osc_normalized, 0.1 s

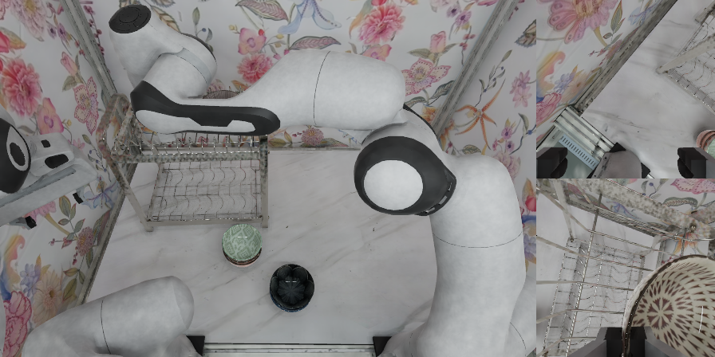R 471 303 404, 32 9 -94, 91 23 34, 5. L 201 470 386, 0 0 -100, 64 -77 0, 78. Camera -129 54 880, 64 0 -77, 0 -100 0

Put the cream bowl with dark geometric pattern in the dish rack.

[0.000, 0.000, 0.000, 0.000, 0.000, 0.000, 1.00, 0.000, 0.000, 0.000, 0.000, 0.000, 0.000, -1.00]
